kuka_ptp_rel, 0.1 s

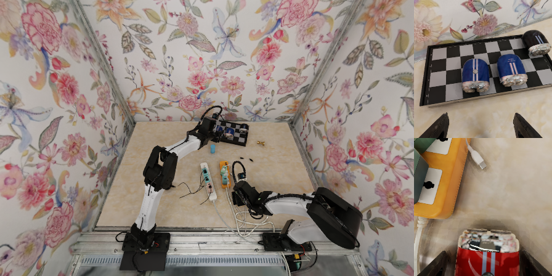R joints 49 80 23 -3 20 30, 221 -134 16, 57 13 -81, 22 -98 0, 78. L joints -31 129 102 -11 -5 -4, 539 -4 135, 73 -33 -60, -42 -91 0, 68. Camera -137 34 890, 64 1 -77, 0 -100 -1

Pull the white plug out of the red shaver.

R: PTP_REL {A1 0.07, A2 0.13, A3 0.02, A4 0.01, A5 0.07, A6 0.11}
R: GRIP(65.7)
L: PTP_REL {A1 -1.35, A2 -5.19, A3 -8.28, A4 4.01, A5 -0.81, A6 -0.40}
L: GRIP(67.8)
